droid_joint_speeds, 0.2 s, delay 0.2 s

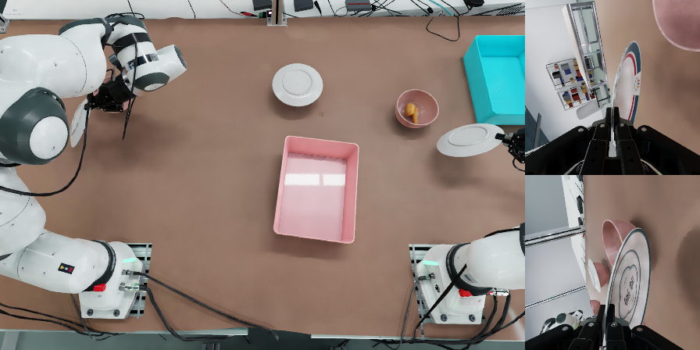R joints 4 12 -61 -144 64 90 -53, 359 -655 181, 49 78 -38, -42 -18 -89, 6. L joints -15 24 -4 -117 52 86 -46, 468 592 189, -24 90 -36, -13 -39 -91, 6. Camera -44 25 1046, 32 2 -95, 1 -100 -2

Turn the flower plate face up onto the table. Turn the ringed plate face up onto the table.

[0.00, 0.00, -0.03, 0.05, -0.13, 0.00, 0.08, 1.00, 0.04, -0.04, 0.00, -0.01, -0.09, 0.00, 0.03, 1.00]
